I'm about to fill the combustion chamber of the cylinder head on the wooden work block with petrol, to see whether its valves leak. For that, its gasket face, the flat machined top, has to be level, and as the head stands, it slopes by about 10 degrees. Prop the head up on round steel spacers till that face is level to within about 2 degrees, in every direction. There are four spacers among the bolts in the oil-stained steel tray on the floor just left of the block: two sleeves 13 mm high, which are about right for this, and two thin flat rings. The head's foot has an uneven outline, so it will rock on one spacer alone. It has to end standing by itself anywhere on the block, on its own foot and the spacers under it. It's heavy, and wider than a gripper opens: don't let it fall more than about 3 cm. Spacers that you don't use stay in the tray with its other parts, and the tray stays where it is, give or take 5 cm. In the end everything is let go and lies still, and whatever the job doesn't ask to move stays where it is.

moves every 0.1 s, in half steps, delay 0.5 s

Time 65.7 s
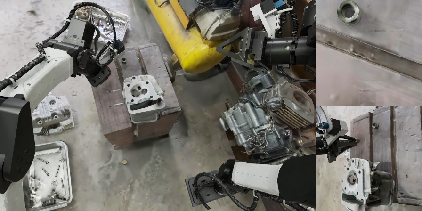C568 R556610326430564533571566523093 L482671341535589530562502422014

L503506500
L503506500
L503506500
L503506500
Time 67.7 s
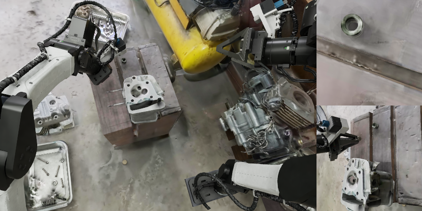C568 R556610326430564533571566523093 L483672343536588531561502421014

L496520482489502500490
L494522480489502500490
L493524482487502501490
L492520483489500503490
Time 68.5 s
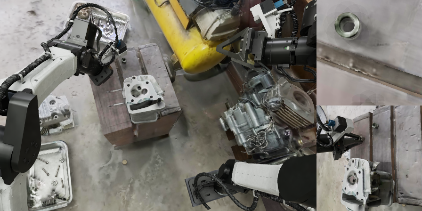C568 R556610326430564533571566523093 L484675343538588528561500420014

L490532479486500503490
L500500500500500500490
hold
hold
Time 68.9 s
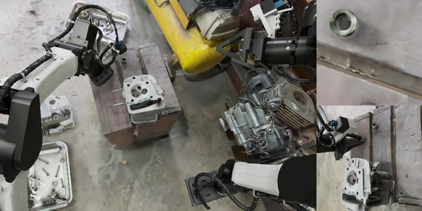C568 R556610326430564533571566523093 L484676343538588527560499420014

L494502497
R491510506497498506500 L494502497499500501520
R483522511494496511500 L496502499499500501520
R466546514487490521500 L496482501503500500517
R450568518479486530500 L496462504507498499500
R435586522472480537500 L496438504513498499500
R425592524470476541500 L496412504517498497500
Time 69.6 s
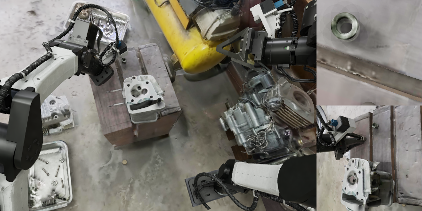C568 R556610326430564533571566523093 L484676343538588528560499420016

R421592525469476545500 L490380496526498489500
R419592524469478548500 L485362484533496482500
R421582519469480548500 L472368449531496475500
R424572517469480548500 L458382429527492470500
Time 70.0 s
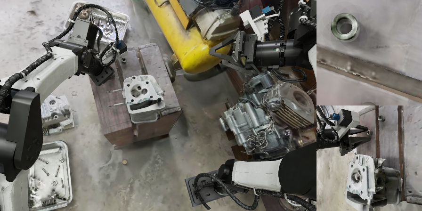C568 R550619327422559522563576519093 L484676343538588528560499420033

R431562515471482545495 L448394416524490468500
R438552517474484542495 L451396416526490466500
R445538512486490534500 L457394413527492465500
R449530508493494527500 L459396411527494465500
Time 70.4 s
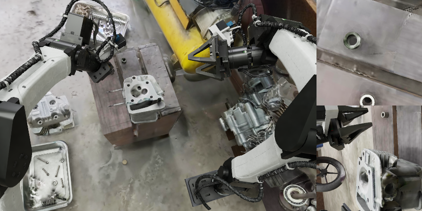C568 R539635331410544501544590506093 L484660340544582538560505420033

R452516494496498518500 L458398409527494465500
R455512488499500513500 L458402406524494465500
R465512487499500510500 L462416399517494466500
R473508490499500507500 L467430392509496466500
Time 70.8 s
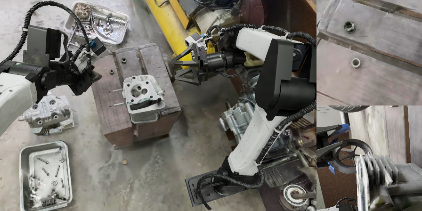C568 R529649334404525486525597496088 L475645324554569549565504424033

R484492501503502506500 L472442401507498468500
R489490500503502506500 L476454408503498469500
R494490497497502503500 L483470421500500475500
R496492496497500500500 L489478429497500477500
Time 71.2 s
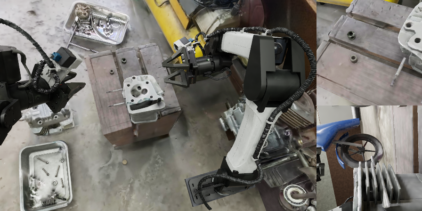C568 R524653331403520484521598494088 L467631313560555559568504427033

R497490494 L496490445496500482500
R497490494 L500500455493500484500
R497490494 L503510466492500489500
R497490494 L503514475489500491500
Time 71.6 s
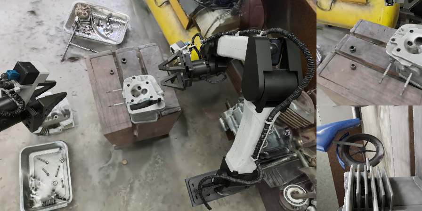C568 R523654332403520485521598495088 L461620301564541565571502429033

R497490494 L499516484492498494500
R497490494 L496512493496496499500
R497490494 L494512494496496499500
R497490494 L494512494496496499500
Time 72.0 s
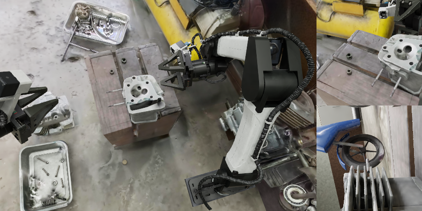C568 R523654332403520485521598494088 L460616297567535566570500429033

R497492494 L494512494496496499500
R497494494 L494512494496496499500
R497494494 L494512494496496499500
R497494494 L497512494
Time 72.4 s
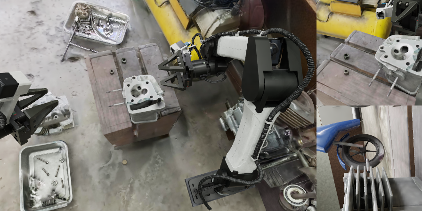C568 R523654332403520485521598494088 L461616296567535565570499429033

R497494494 L497510494
R497494494 L499506496
R497494494 L499502496
R497494494 L499502496
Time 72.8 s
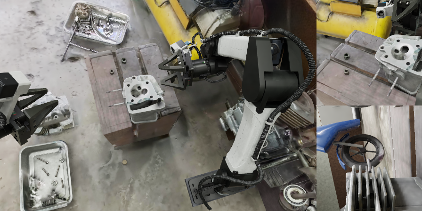C568 R523654332403520485521598495088 L460616296567535565570499429033

R497494494 L499502496
R497494494 L499502496
R497496494 L499502496
R497498494 L499502496
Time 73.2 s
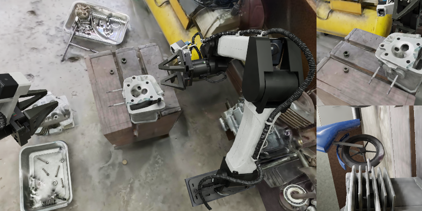C568 R523654332403520485521598495088 L460617296567536565571498429033

R500498494 L500502497
R500500494
R501500496
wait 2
R490500496500498500500
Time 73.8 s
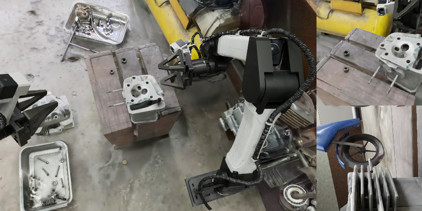C568 R522653332403520485521598496088 L460617296567536566571497430033

R480502491506496500500
R466500488503494503500
R455500491506494506500
R452504497504494507500
R452506497504494507500
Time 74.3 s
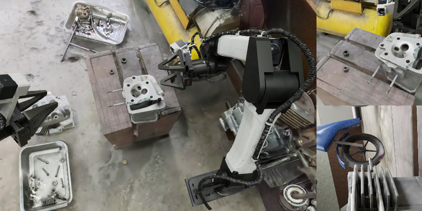C568 R522653332403520484521598495088 L460617296567536566571497430033

R453506501506494506500
R456504501506496506500
R466500505508498506500
R472498506506498506500
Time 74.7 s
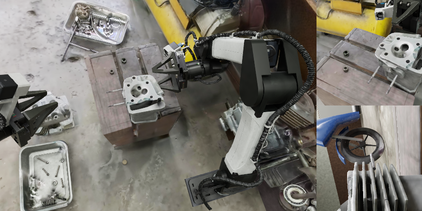C568 R516653328404520479522597494088 L460617296567536566571497430033

R472500503503498506500
R475502500503498506500
R479502498
R480500497
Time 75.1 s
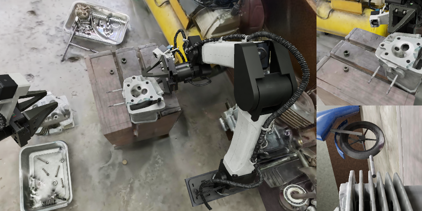C568 R510655326405520476521598496088 L460617296566536566571497430033

R480500497499496504500
R484500496
R487500496
R490506499497498500500
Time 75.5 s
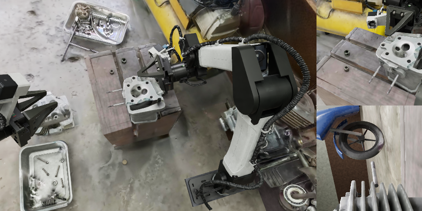C568 R507655326405519476521598498088 L460617296566536566571497430033

R492510500494498497500
R492512500494498497500
R492510500494498497500
R492510500494498497500
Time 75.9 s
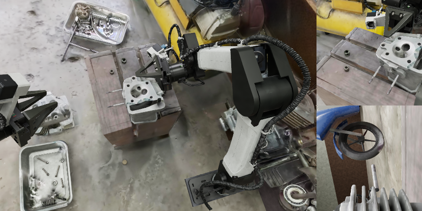C568 R506655326405520476521598499088 L460617296566536566571497430033

R492510500494498497500
R493510499493498499500
R494510500493498499500
R494510500493498499500
R494512500493498499500
R493512499
R494512500
R494512500
R493512499
R493512499
R494512500
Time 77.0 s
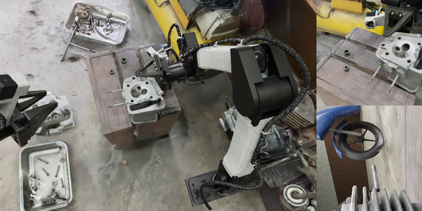C568 R506655326405520476521598498088 L460617296566536566571497430033

R494514500
R493512499
R493512499
R494512500
R493514499
R493514499
R494512500
R494514500
R493514499
R493514499
R493514499
R494512500
R493514499494498500460
R494514500496498499460
R494512500494498500460
R493504501496500504460
R493504501496500504460
R494502500497498506460
R494502500497498506490
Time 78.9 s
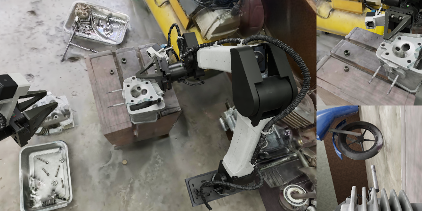C568 R506656326406522475523597498055 L460617296566536566571497430033

R494502500497498506490
R494502500497498506490
R494502500497498506490
R494502500497498506490
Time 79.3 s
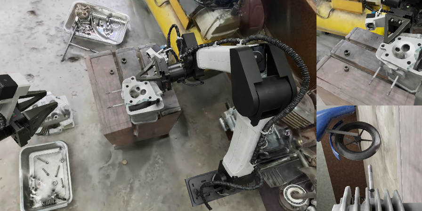C568 R505656326406522476524597497055 L460617296566536566571497430033

R494502500497498506490
R494502500497498506490
R494502500497498506490
R494502500497498506490
R496474499493500510490
R497448494489500514490
R496424493487500518490
R494400491486500523490
R489360497489500525490
R484318501491498528490
R487318518493502535490
R493326532494504542490
R490362555496508541490
R490394564496508538490
R485398573503510537490
R485394588513512535490
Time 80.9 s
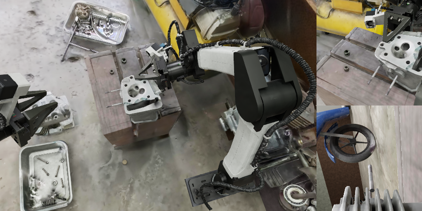C568 R504651326406527478528596497055 L460617296566536566571497430033

R485388602529512538490
R487378609545512540490
R489368612555514544490
R492352617565518546490
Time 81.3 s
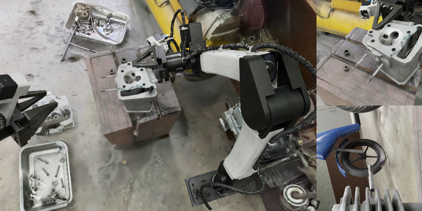C568 R502647335403522489523597491055 L460617296566536566571497430033

R498338609569520547490
R502334599570522548490
R500346574561518541490
R497358551551514534490
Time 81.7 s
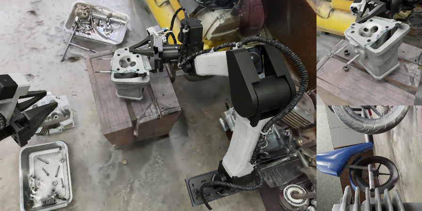C568 R498649348401514499514599490055 L460617296566536566571497430033

R498372535538510527490
R503382534531512523490
R504382533532512521490
R504378533535512521490
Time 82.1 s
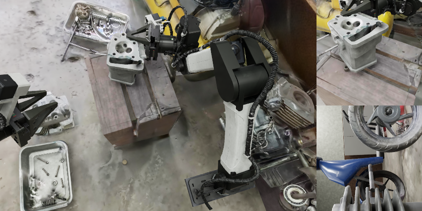C568 R495648359400503506503600501055 L460617296566536566571497430033

R504376533535512521490
R504376533537512520490
R504376533538512521490
R504376533538512521490
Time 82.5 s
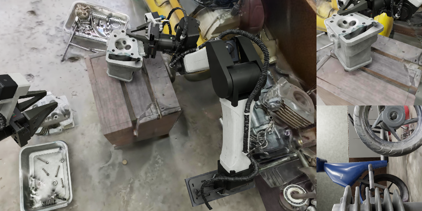C568 R495649360400501506501600499055 L460617296566536566571497430033

R504376533538512521490
R504376533538512521490
R507376524541512519490
R510380516544510516490
R518402510542510512490
R524412510542510506490
R523422509537510506490
R520428509531510506490
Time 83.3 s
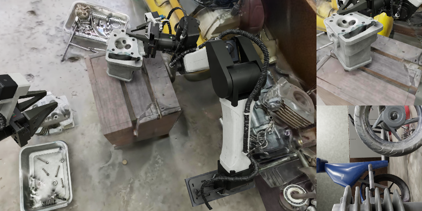C568 R495647361400501507501600500055 L460617296566536566571497430033

R520432509527510507490
R520436511525510509490
R520446511523510506490
R520458511520510506490
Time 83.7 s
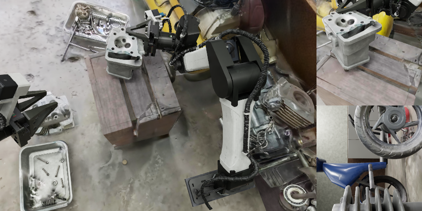C568 R495648361400502507502600503055 L460617296566536566571497430033

R520476509514510503490
R520490509511510503490
R520508506507508501490
R520528503501508499490
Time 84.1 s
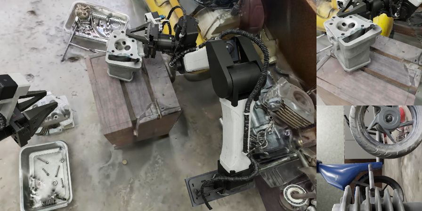C568 R495650361400504507504600502055 L460617296566536566571497430033

R520526503504508499490
R520526503504508499490
R520524503504508499490
R520524503504508499490
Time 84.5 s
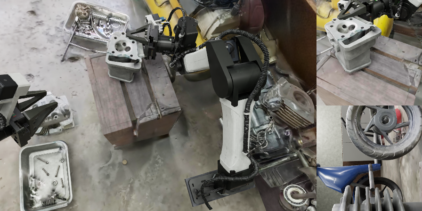C568 R495652361401506509506600500055 L460617296566536566571497430033

R520524503504508499490
R520524503504508499490
R520524503504508499490
R520524503503508500490
R517524503503508500490
R514522503503506497490
R510522504503506497490
R510522504503506497490
R510522504503506497490
R510522504503506497490
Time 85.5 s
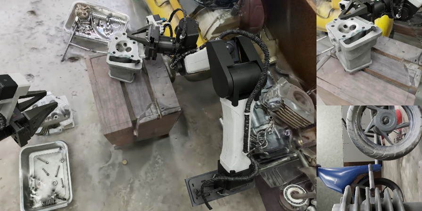C568 R497652361401505510505600500055 L460617296566536566571497430033

R508522506503506497490
R508522506
R508522506
R508522506
R508522506
R508522506
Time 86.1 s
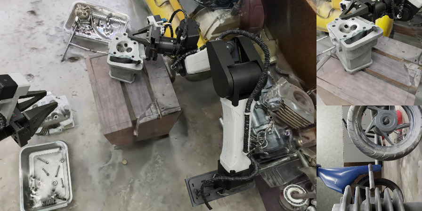C568 R497652361401505510505600500055 L460617296566536566571497430033

R507522507
R507522507
R506520506
R497502500499498499490
